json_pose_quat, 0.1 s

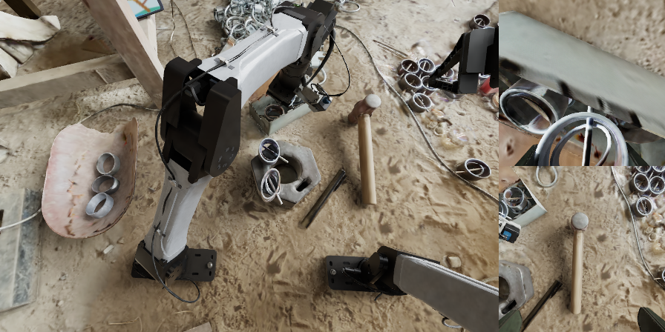R 280 -272 307, 49 1 -87, 2 -100 1, 92. L 455 -39 83, 32 0 -95, -78 57 -26, 62. Camera 38 26 542, 38 6 -92, 5 -100 -4
{"right": {"position": [0.280, -0.272, 0.307], "rotation": [0.000, -0.968, -0.012, -0.251], "gripper": 0.092}, "left": {"position": [0.455, -0.039, 0.083], "rotation": [0.143, -0.459, 0.874, -0.074], "gripper": 0.062}}

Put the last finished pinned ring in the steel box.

{"right": {"position": [0.280, -0.271, 0.307]}, "left": {"position": [0.454, -0.031, 0.061], "rotation": [0.142, -0.456, 0.877, -0.049], "gripper": 0.021}}
